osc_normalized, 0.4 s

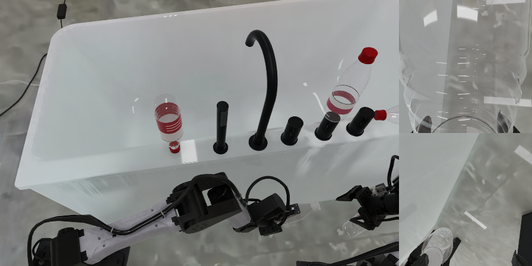R 260 -415 388, 17 44 -88, -69 -58 -43, 73. L 243 -205 301, 28 -56 -78, -95 -28 -14, 58. Camera -84 -4 1285, 56 8 -83, 9 -100 -4

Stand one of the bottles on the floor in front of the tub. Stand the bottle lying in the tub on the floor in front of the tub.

[-0.048, 0.245, 0.195, 0.197, 0.321, -0.206, -0.61, 0.000, 0.000, 0.000, 0.000, 0.000, 0.000, -0.03]
